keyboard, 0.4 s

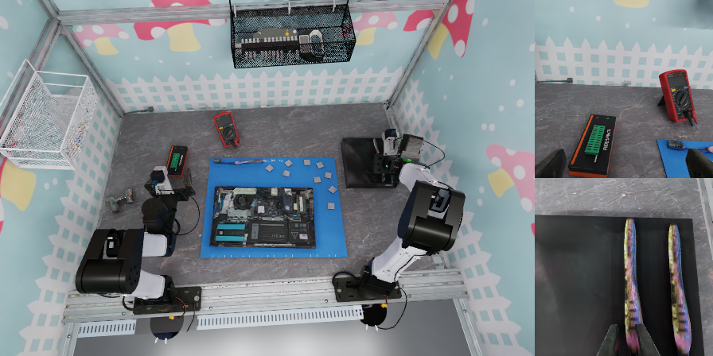R 409 886 543, -3 77 63, 100 0 4, 15. L -299 809 448, 1 5 100, 100 -8 -1, 94. Camera 948, 0 88 47, 100 0 0

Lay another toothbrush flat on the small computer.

R> a2 x15
